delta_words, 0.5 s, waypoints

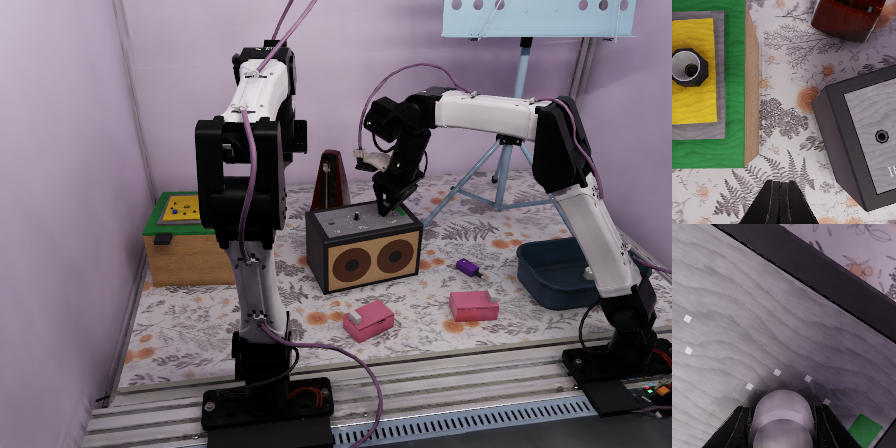R 110 543 959, -21 96 18, 62 -1 79, 23. L -101 414 892, -3 86 50, 100 0 4, 0. Camera 688, 0 52 85, 100 -1 0

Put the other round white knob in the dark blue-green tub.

R up 39 away 1 tipaway 0 close 4 L right 0
